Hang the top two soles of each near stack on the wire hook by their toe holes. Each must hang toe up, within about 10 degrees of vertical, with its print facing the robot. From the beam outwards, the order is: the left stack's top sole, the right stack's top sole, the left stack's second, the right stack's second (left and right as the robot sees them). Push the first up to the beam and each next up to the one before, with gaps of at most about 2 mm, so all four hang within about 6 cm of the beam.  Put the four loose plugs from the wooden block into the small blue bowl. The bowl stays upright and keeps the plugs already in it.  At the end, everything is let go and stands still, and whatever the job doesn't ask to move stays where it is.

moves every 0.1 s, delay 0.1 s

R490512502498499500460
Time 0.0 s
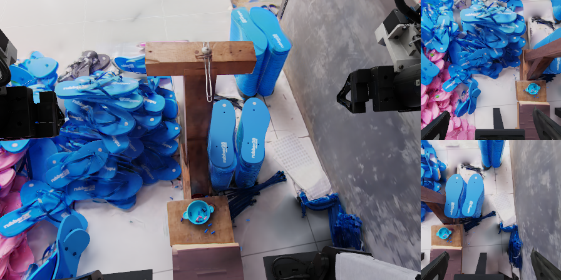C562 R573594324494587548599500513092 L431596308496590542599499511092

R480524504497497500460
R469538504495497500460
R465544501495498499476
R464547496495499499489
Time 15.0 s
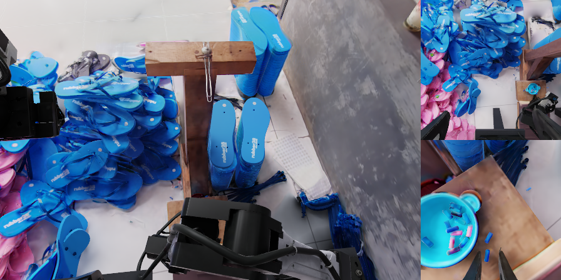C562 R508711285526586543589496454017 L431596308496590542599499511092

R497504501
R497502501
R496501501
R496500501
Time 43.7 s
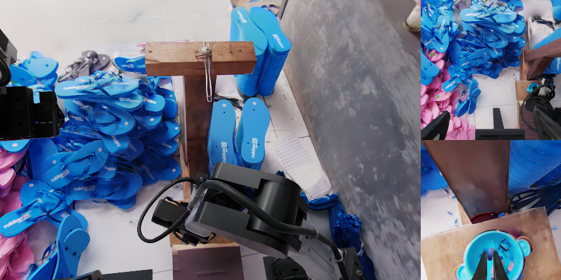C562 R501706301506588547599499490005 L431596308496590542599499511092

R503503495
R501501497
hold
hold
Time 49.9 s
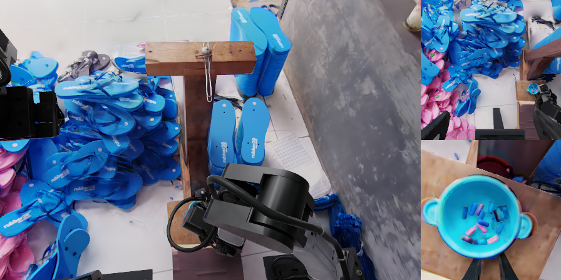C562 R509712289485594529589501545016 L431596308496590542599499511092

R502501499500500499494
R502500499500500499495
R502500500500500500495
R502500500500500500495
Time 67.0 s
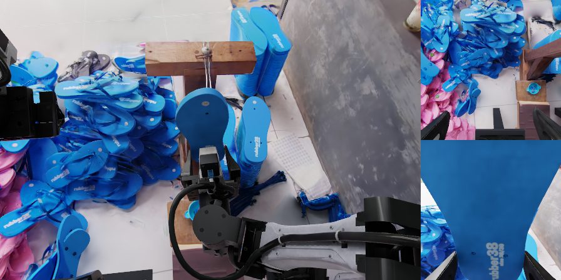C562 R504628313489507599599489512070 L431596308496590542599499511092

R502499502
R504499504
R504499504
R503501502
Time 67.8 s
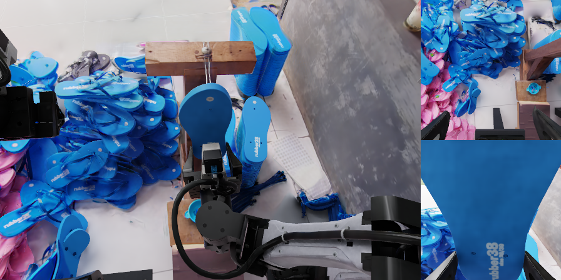C562 R505627315489507599599491512070 L431596308496590542599499511092

R502503499
R502503499
R502503499
R502503499
R501502499
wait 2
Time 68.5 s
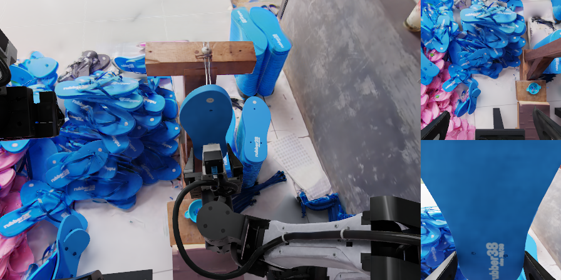C562 R506628314489507599599490512070 L431596308496590542599499511092

hold
R499500502500499500490
R498501504500498500490
R498501506500497500490
R498503507
R497504507499497499490
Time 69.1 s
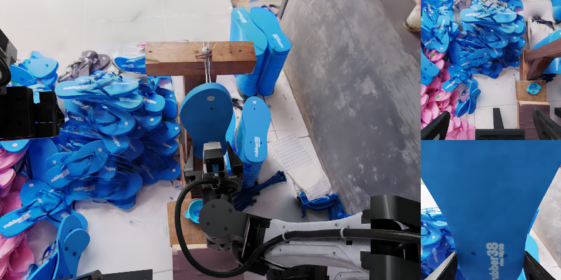C562 R506627316488507599599491513070 L431596308496590542599499511092

R497504507498497499490
R497505507498497499490
R497503508
R497501509
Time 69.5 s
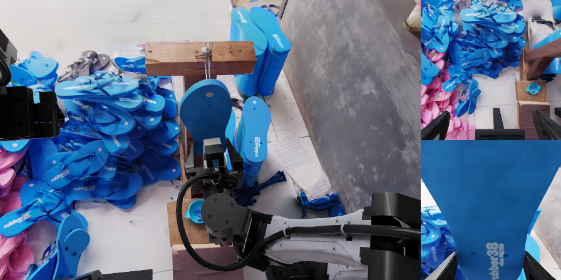C562 R505628318485508599598490515070 L431596308496590542599499511092

R496501510
R496501509
R496500510500501500490
R495500511
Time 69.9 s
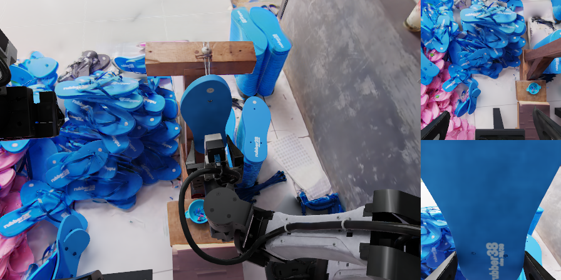C562 R506628320485509598598490516070 L431596308496590542599499511092

R495500512
R495500512
R495500512500501501490
R494500512
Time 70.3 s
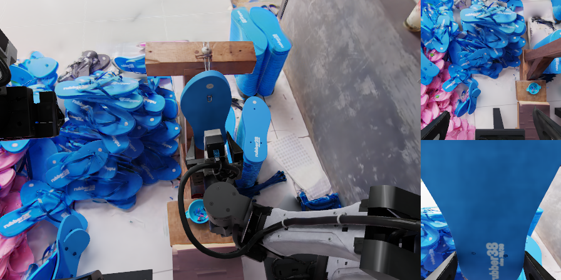C562 R505628323486509599598490515070 L431596308496590542599499511092

R495500512500502500490
R495500512
R495500512
R495500512
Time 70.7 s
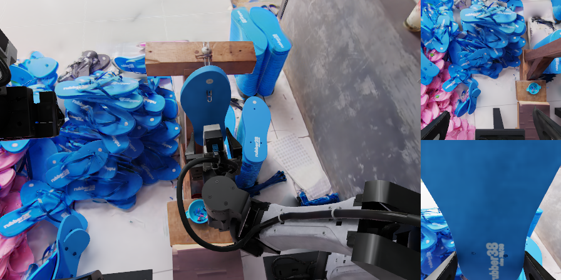C562 R505628325487509599599490514070 L431596308496590542599499511092

R494500513501501501490
R494500512
R495500512500502500490
R495499512
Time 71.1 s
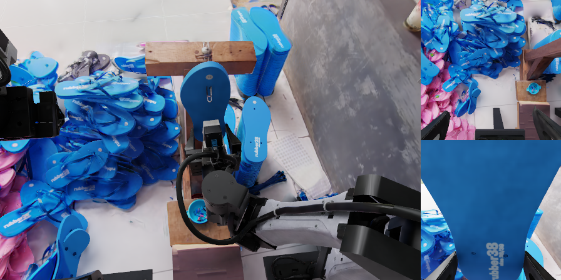C562 R505628327488508599599490513070 L431596308496590542599499511092

R495499512
R495500513
R495501513500502500490
R495501513
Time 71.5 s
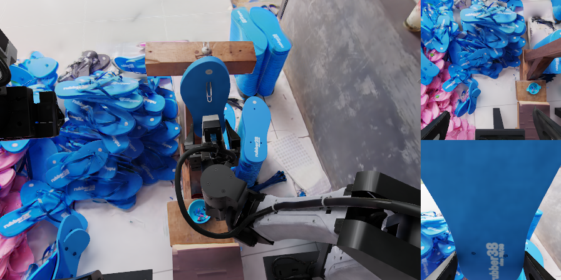C562 R505628330489508599599490512070 L431596308496590542599499511092

R495501512
R495499513
R495499512
R495499513
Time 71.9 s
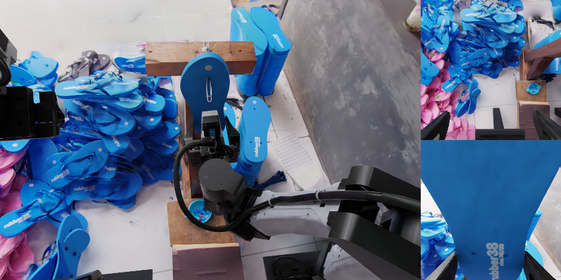C562 R505628333490508599599490511070 L431596308496590542599499511092

R495500513
R495500513
R496500513
R496500513
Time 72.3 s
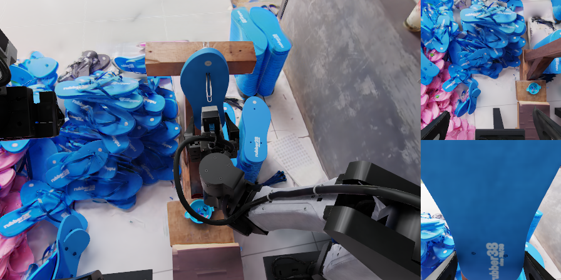C562 R505629335490508599599489511070 L431596308496590542599499511092

R496500511
R496500510
R496501510
R495500510
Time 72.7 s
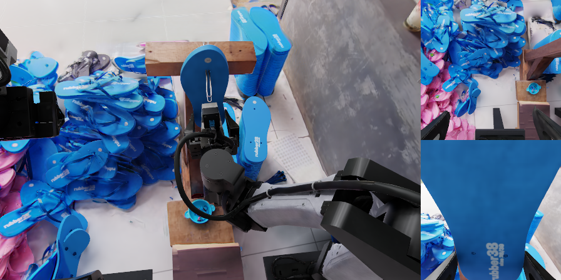C562 R505629337490508599599489511070 L431596308496590542599499511092

R496501510
R496501509
R496501507
R496501507
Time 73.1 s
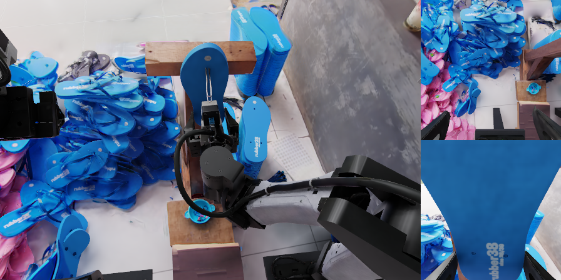C562 R505629338490508599599489511070 L431596308496590542599499511092

R496500506
R496500506
R496500506
R497501504
R498500502
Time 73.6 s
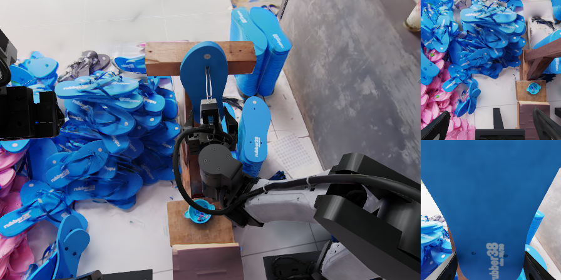C562 R504629339490508599599490510070 L431596308496590542599499511092

R500500500
hold
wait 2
R500500500500500500522
R500500500500500500522
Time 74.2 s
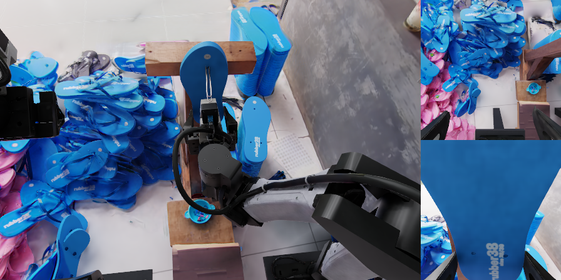C562 R504629339491508599599490510073 L431596308496590542599499511092

R500500500500500500518
hold
hold
hold
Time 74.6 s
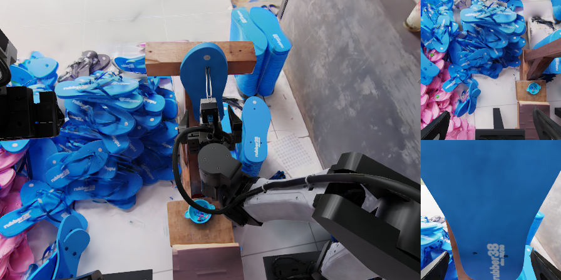C562 R504628339491508599599490510091 L431596308496590542599499511092

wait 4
R502500487
R503500474
R514509474497500499500
R525514481494501499500
R539527493489502499500
R546536499484502500500
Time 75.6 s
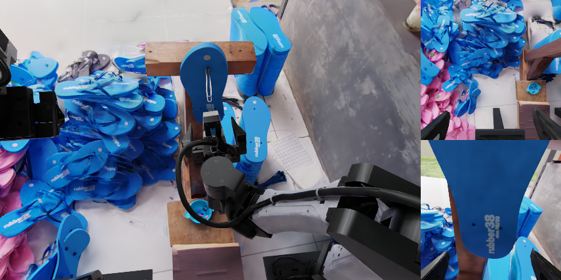C562 R513637333492519598598483512091 L431596308496590542599499511092

R546540502481501503500
R538539501479500506500
R529536500478500508500
R524534500478501508500
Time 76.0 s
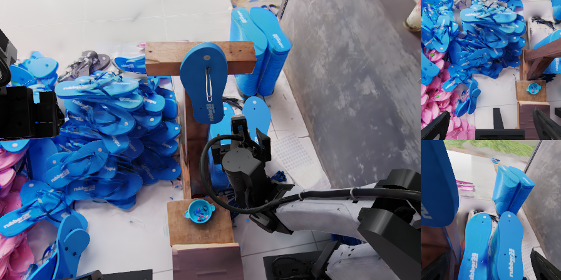C562 R527651334498541591598482511091 L431596308496590542599499511092

R518528502479501509500
R512522506479502510500
R505513512480503511500
R502511515481503510500
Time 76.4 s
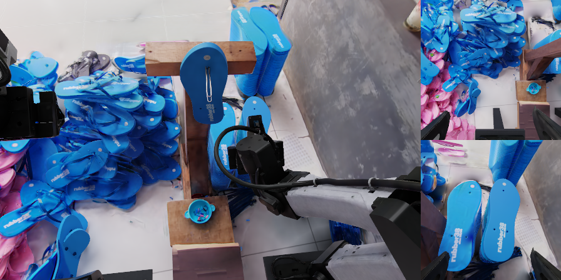C562 R537662335501568574599488509091 L431596308496590542599499511092

R501513516480503509500
R501514515479503508500
R499512516479503507500
R498511517479504507500
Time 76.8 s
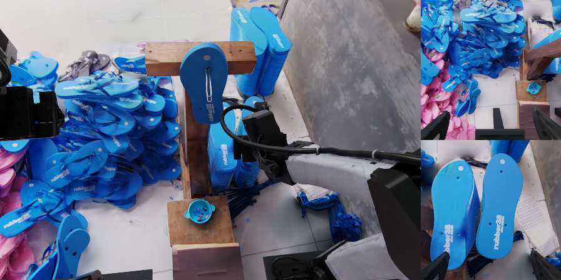C562 R540668339503583555600493506091 L431596308496590542599499511092

R499512517480504507500
R500513517480505506500
R500514515480505506500
R500515514480505506500
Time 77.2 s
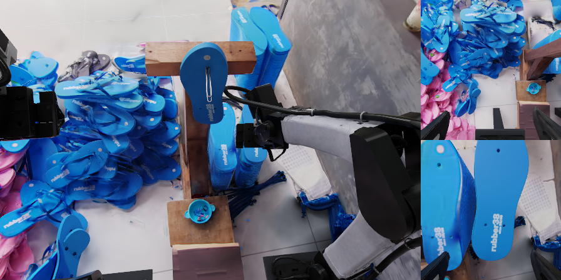C562 R543673344503596527600497500091 L431596308496590542599499511092

R501517511480505506500
R502519510479506505500
R501518508483505504500
R499517509487505504500
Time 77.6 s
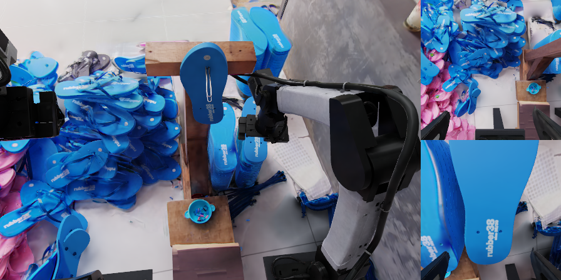C562 R545679346502600506600498495091 L431596308496590542599499511092

R498510505492503503500
R497505504497502502500
R497501501
R498500501
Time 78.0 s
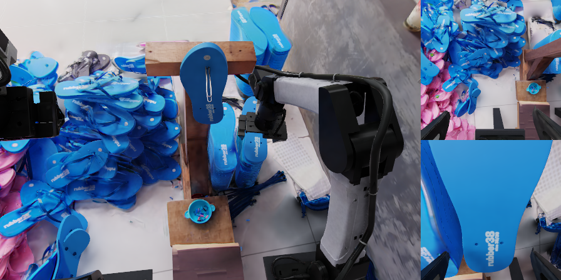C562 R545681347501600499600499493091 L431596308496590542599499511092

R498501501
R498501501
hold
hold
hold
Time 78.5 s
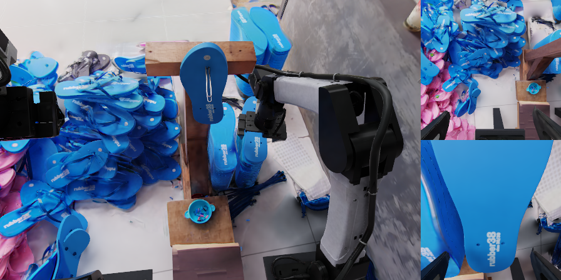C562 R544682347500600500600500492091 L431596308496590542599499511092

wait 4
R500503499
R500506499499501501500
R500508497
R500510498
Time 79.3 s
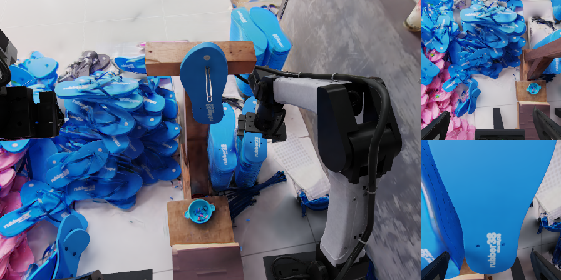C562 R544683347500600498600500492091 L431596308496590542599499511092

R501510499
R501509499
R502510497
R502511496
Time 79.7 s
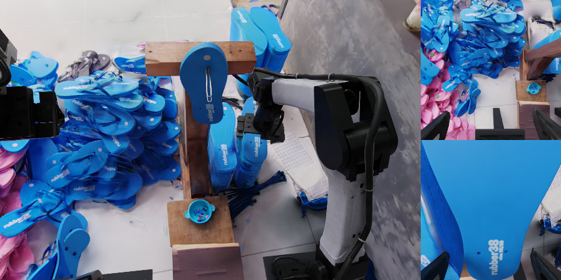C562 R544685348499600499600501491091 L431596308496590542599499511092

R502510495
R503508494
R503507493
R503506493
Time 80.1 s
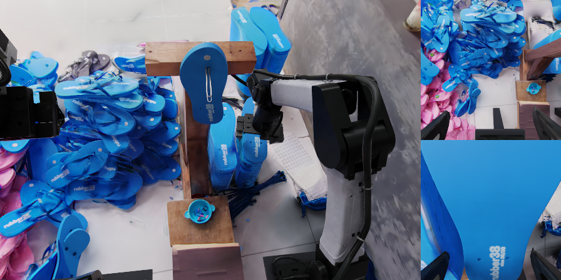C562 R544686348499600499600501491091 L431596308496590542599499511092

R503506493
R503506493
R503504494
R502503497
hold
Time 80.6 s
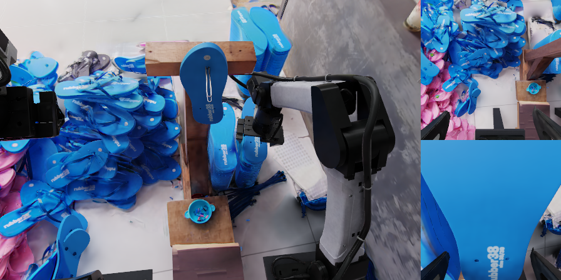C562 R544687346499600498600500491091 L431596308496590542599499511092

hold
hold
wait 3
R500500500500501500460
R500500500500501500460
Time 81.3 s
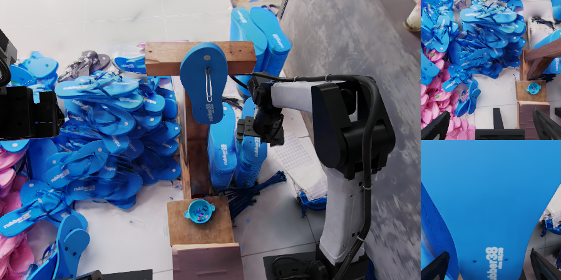C562 R544688347499600498600500491069 L431596308496590542599499511092

R500500500500500500460
R500499500500500500460
R500500500500500500460
hold
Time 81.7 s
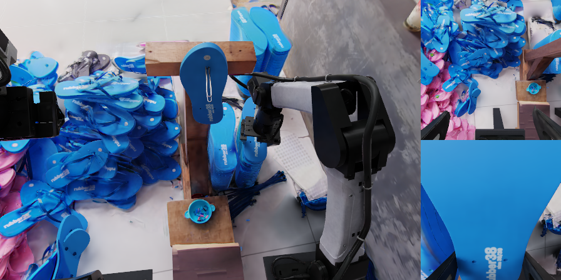C562 R544688347499600498600500491069 L431596308496590542599499511092

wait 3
R500492500507500499490
R500484500514500498490
R499474497521500497490
R500468495524501496490
R498465492525500495490
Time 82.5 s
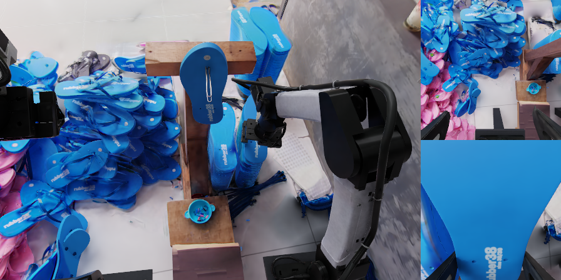C562 R544685345498599516599503490069 L431596308496590542599499511092

R496465492525501495490
R492461493526502495490
R490459491526502495490
R488457487527503495490
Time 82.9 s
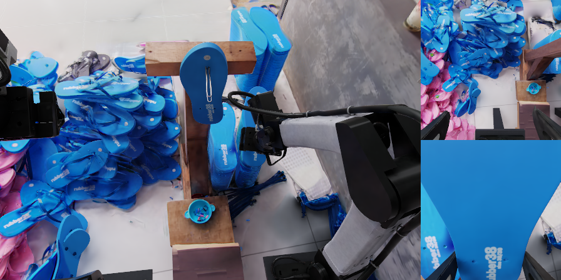C562 R540676340500590543600504493069 L431596308496590542599499511092

R488457484528504496490
R490458480528505497490
R492460477529505497490
R494461475529506498490
